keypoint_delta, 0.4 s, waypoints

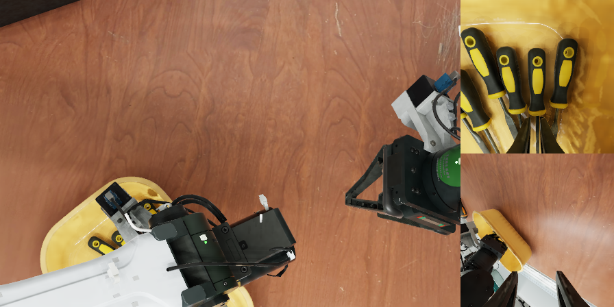R 143 623 131, -56 82 -5, 82 55 -16, 42. L -74 737 82, -20 97 17, 72 2 69, 11. Camera 756, 0 96 28, 100 0 0

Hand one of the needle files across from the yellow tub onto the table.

R500500500504502499496497501 L501507499487499494494497500
